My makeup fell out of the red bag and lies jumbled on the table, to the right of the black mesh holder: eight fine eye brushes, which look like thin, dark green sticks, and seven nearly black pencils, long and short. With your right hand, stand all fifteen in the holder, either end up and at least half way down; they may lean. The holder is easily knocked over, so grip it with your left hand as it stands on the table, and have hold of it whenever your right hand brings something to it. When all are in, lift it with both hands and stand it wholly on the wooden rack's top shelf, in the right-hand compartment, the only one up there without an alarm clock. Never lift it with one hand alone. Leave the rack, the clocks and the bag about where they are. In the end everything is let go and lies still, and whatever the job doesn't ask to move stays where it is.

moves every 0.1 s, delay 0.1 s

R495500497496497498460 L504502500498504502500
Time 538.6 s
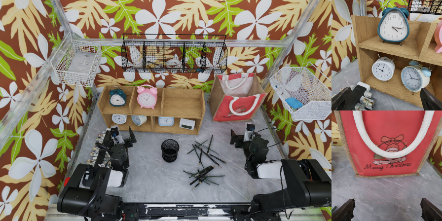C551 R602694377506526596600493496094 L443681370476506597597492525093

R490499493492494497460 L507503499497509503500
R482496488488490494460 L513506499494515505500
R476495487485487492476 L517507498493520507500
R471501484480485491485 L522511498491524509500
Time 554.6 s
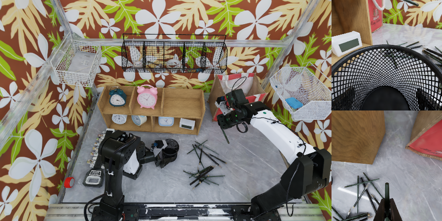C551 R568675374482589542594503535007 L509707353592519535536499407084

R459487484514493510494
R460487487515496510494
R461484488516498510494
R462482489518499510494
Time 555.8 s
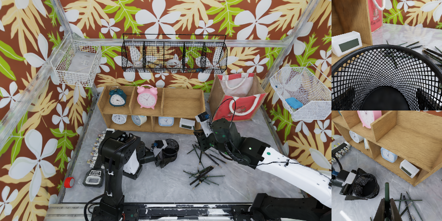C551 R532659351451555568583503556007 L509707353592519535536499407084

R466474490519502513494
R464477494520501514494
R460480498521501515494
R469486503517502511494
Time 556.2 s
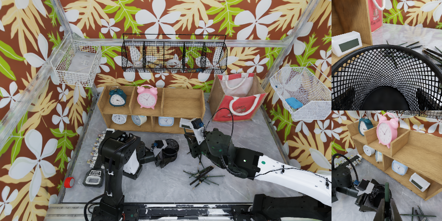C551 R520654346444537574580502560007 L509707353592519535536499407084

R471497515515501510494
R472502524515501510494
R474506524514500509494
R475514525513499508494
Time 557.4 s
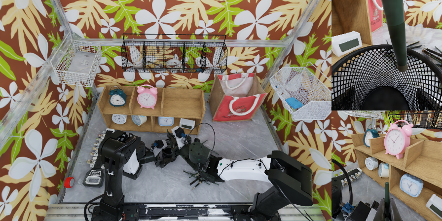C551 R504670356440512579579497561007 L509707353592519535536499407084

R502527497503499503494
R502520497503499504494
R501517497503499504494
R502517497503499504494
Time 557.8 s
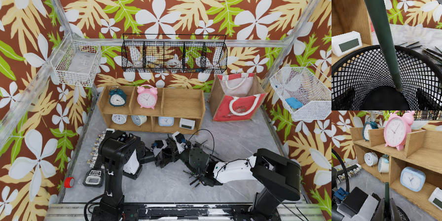C551 R504679355439512579579498561007 L509707353592519535536499407084

R502515497502499503494
R502512497502499503494
R502510497502499502494
R502512496
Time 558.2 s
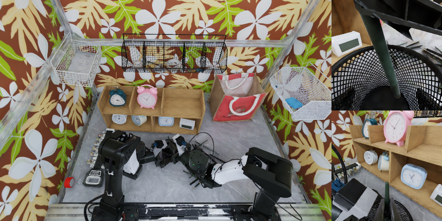C551 R505683355439510579579498561007 L509707353592519535536499407084

R503514496
R503516496
R503513497
R502510497
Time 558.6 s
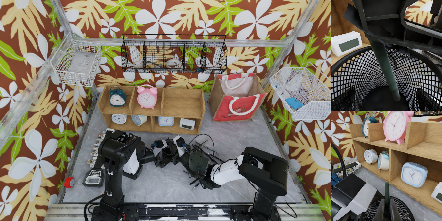C551 R505685355439510579579498561007 L509707353592519535536499407084

R502507497
R502507497
R502508497
R503508497
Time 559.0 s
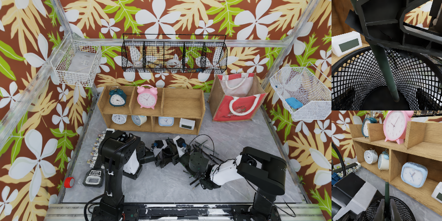C551 R505686355439509579579499561007 L509707353592519535536499407084

R502507498
R501502499
hold
hold
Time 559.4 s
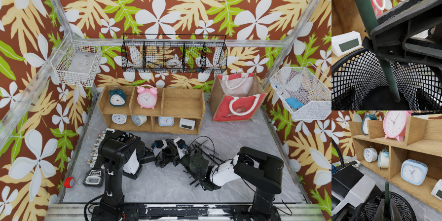C551 R506688354439509579579498561007 L509707353592519535536499407084

R500500499500500500514
R500501499500500500514
R500502500500500500512
R500502499
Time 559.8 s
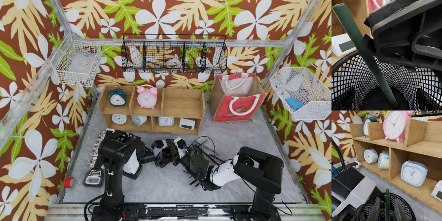C551 R506687354439508579579498561019 L509707353592519535536499407084

hold
hold
R506494491500499498500
R512488483499498497500
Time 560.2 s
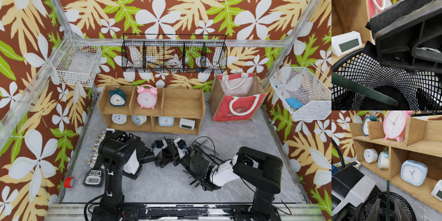C551 R506688354439508579579498561020 L509707353592519535536499407084

R519479474499496495500
R522470470500495495500
R518478476500496495500
R516493477498493489511
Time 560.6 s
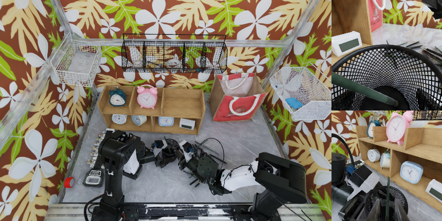C551 R512680346436509576576496564020 L509707353592519535536499407084

R516506478496491483511
R518511476495488478506
R517512476495485476500
R516520477495483473500
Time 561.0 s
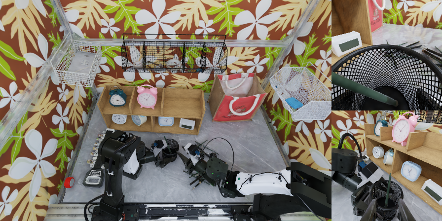C551 R517676340431516570570489571030 L509707353592519535536499407084

R517526477494483471500
R517525477494482471500
R516519476494482473500
R516512477495482474500
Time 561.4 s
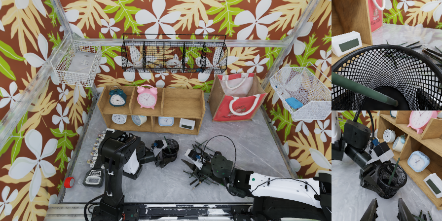C551 R522682333427537558553477582030 L509707353592519535536499407084

R517511476495482474500
R519511476495482474500
R521512475495482475500
R522511474495482475500
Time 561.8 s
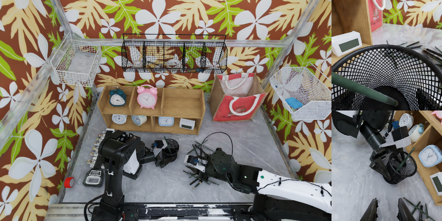C551 R525684327429556544532469590030 L509707353592519535536499407084

R523510474495482475500
R523507474495482476500
R524507475495482476500
R525510474494482475500
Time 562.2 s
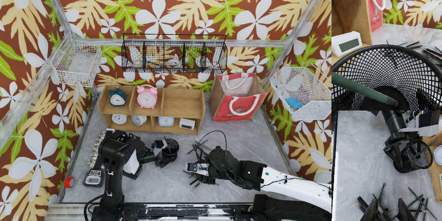C551 R530687321438572531509467594030 L509707353592519535536499407084

R525511474494482474500
R522513478494482474500
R518514481494482475500
R514517487494482475500
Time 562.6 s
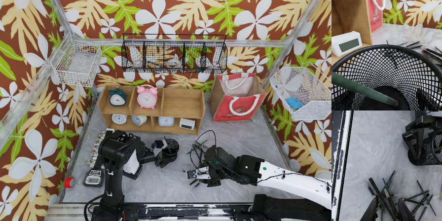C551 R535690317453586519486472595030 L509707353592519535536499407084

R511518492495482476500
R508518495495482477500
R507516497496482478500
R507509497497486483500
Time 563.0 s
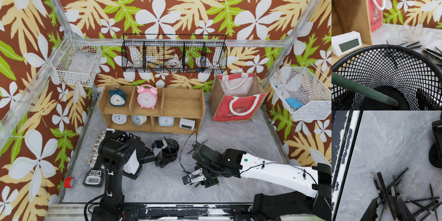C551 R536698316472596507465483592030 L509707353592519535536499407084

R508506497498488485500
R509504498498490486500
R508505498498490486500
R509505499498491486500
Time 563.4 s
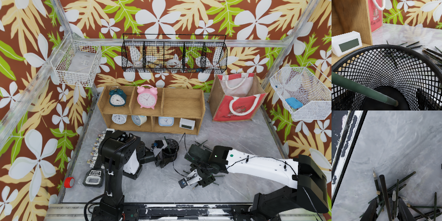C551 R535702316484599503453490587030 L509707353592519535536499407084

R510504498498492487500
R509502498498492487500
R509502498498492487500
R509500497498494489500
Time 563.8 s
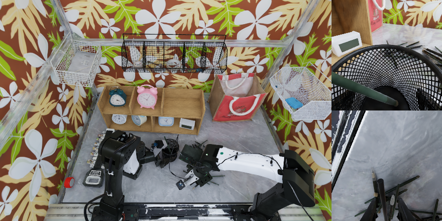C551 R534705317493600501445495584030 L509707353592519535536499407084

R511498496498496492500
R512495496499498494500
R511494496499499494500
R511494496499499495500
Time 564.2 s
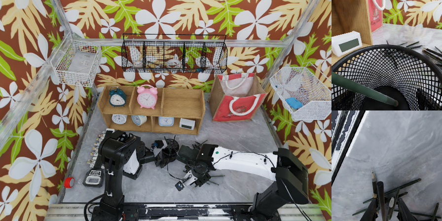C551 R534706317496600500442498582030 L509707353592519535536499407084

R510494496499499495500
R509495496499499496500
R507496497499500497500
R505497498
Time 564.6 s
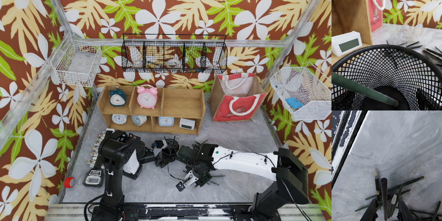C551 R536706317500600500442500581030 L509707353592519535536499407083

R502498499
R500498500
hold
hold
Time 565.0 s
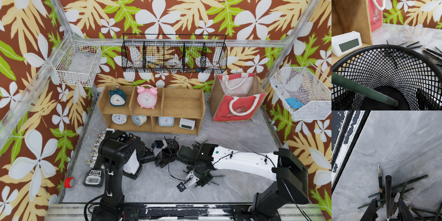C551 R537705316502600499442502581030 L509707353592519535536499407083

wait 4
R498504500500500501495
R496509500500500500495
R497510500
R498513499
R500516499
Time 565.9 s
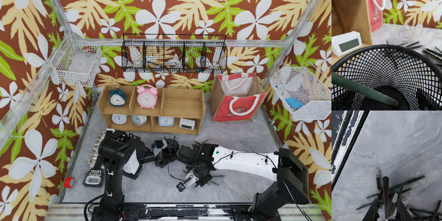C551 R536705317500600500441500581026 L509707353592519535536499407083

R502519498
R504520497498500497500
R504521497498500497500
R504521497498500497500
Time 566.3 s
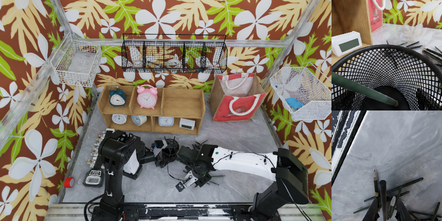C551 R535706317498600501441498581026 L509707353592519535536499407083

R504520497498500497500
R504517497498501496500
R504515497498501497500
R505513497498500497500
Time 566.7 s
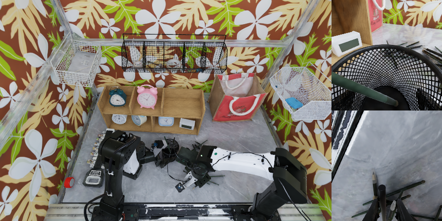C551 R535708317498600501441498581026 L509707353592519535536499407083

R505513497498500497500
R506513496498500496500
R505511497498500497500
R503507498
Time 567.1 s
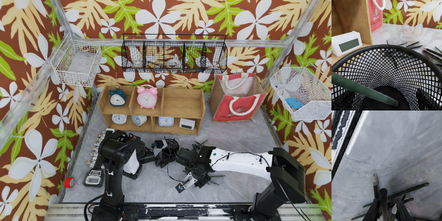C551 R535711317500600500441500581026 L509707353592519535536499407083

R501502499
hold
R500500499500500500485
R500500499500500500485
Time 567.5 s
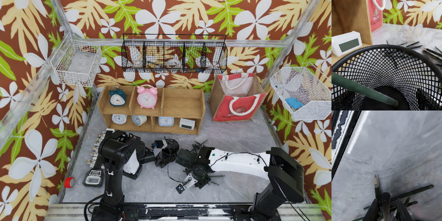C551 R536712316501600500441501581022 L509707353592519535536499407083

R500500499500500500491
hold
hold
hold
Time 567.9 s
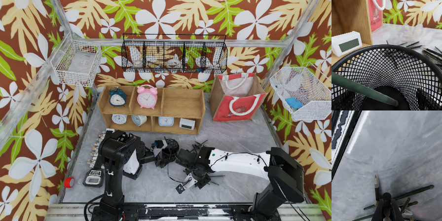C551 R536712316501600500441501581010 L509707353592519535536499407083

R500500500500501500490
R500500500500501500490
R500489500500500500494
R500478500500500500494
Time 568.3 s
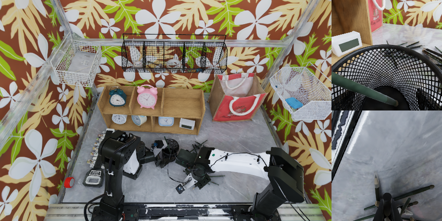C551 R536712316501600499442501581007 L509707353592519535536499407083

R500464500500500500494
R498452501
R499452501
R503458499
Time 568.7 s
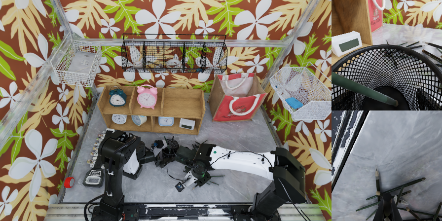C551 R535704317501600500442501581007 L509707353592519535536499407083

R506473497
R506483497
R504488498
R501489500
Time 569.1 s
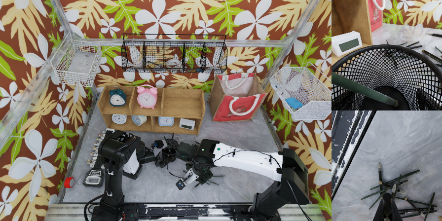C551 R536698316502600499442502581007 L509707353592519535536499407083

R499489501
R498489501
R498490501
R499493501
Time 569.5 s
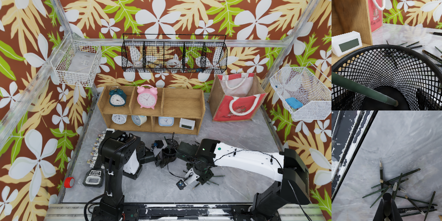C551 R536697316502600499442502581007 L509707353592519535536499407083

R500497500
hold
hold
hold
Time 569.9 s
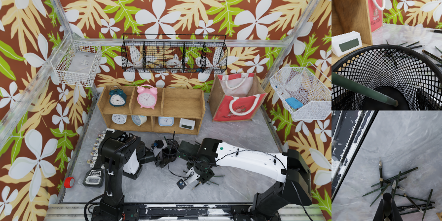C551 R536695316501600499442501581007 L509707353592519535536499407083

hold
R496493505500503504494
R493486509499506508494
R489475516499511514494
R488468520498515518494
R485464521498517521494
R483464520497517522494
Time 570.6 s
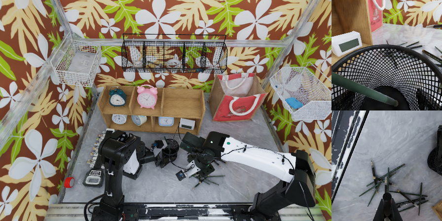C551 R533688321489599501451494587007 L509707353592519535536499407083

R481465520497516523494
R480465521497517524494
R478463522497517525494
R477461523498517525494
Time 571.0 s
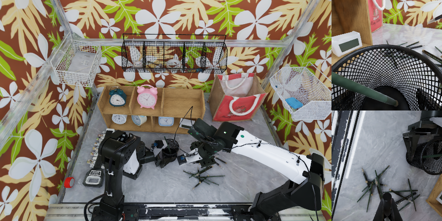C551 R530677327469595503469487594007 L509707353592519535536499407083

R476460525498517526494
R476459526499517526494
R476458527499517527494
R475456527499517527494
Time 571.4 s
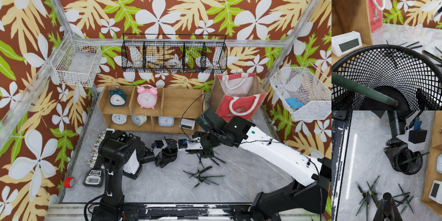C551 R526667333451587508489485598007 L509707353592519535536499407083

R475454528500517528494
R475452530500518528494
R476451530501518528494
R477449532501518528494
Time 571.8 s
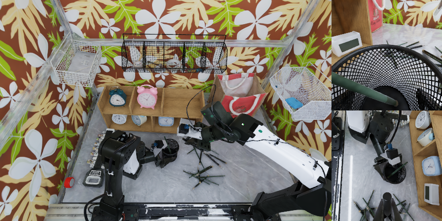C551 R521657340436575517510486599007 L509707353592519535536499407083

R475451532501518529494
R473453533502518529494
R465466533503517527494
R459479532503516525494
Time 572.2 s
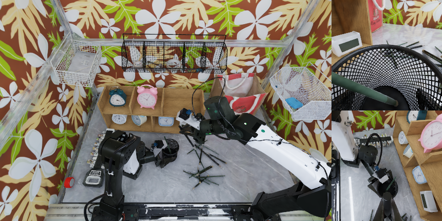C551 R515646347425560528530492595007 L509707353592519535536499407083

R465492527502513519494
R467509526502511515494
R470520526502511514494
R477531521503509511494
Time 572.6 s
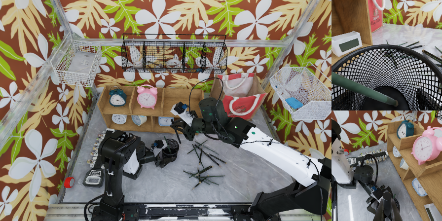C551 R506646352420548536540498591007 L509707353592519535536499407083

R485536516504507509494
R492522514505505508494
R495519513506504508494
R498530509504503505494
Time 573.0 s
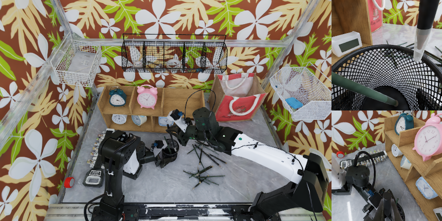C551 R502657353420545539544501590007 L509707353592519535536499407083

R499527508504503504494
R500529508504502504494
R501533508504502504494
R501535507503502504494
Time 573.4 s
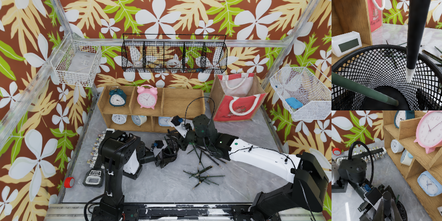C551 R503667353420544540545501589007 L509707353592519535536499407083

R501532507503502503494
R500519507503502503494
R499510507503502503494
R499504507502501503514
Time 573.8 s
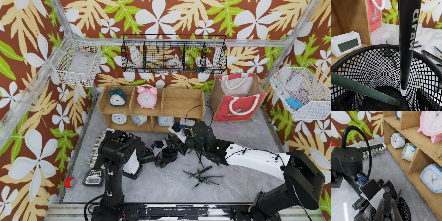C551 R503675352419543541545500589007 L509707353592519534535499406083

R500503507502502503514
R500503507502502503511
R500503507502501502500
R500503506502501502500
